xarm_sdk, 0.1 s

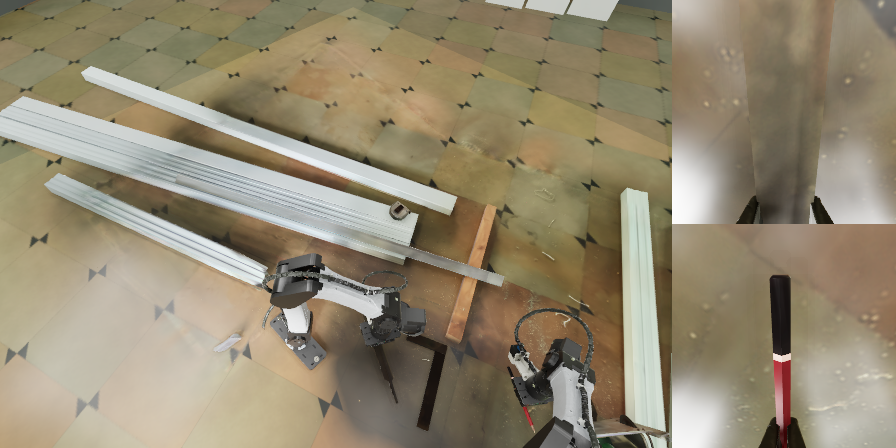R 326 -258 50, -4 -1 -100, 79 -61 -2, 6. L 158 120 50, -2 2 -100, 88 -47 -3, 29. Camera -164 -40 1095, 41 42 -81, 72 -70 0
right.set_servo_cartesian([326.0, -257.8, 49.9, -178.8, 1.9, 52.5])
right.set_gripper_position(54)
left.set_servo_cartesian([158.4, 119.8, 49.7, -178.3, -0.7, 61.9])
left.set_gripper_position(261)

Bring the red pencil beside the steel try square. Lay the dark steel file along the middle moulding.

right.set_servo_cartesian([328.4, -256.8, 61.0, -179.5, 0.8, 52.4])
right.set_gripper_position(0)
left.set_servo_cartesian([160.4, 117.7, 59.3, -179.5, 0.2, 62.2])
left.set_gripper_position(0)
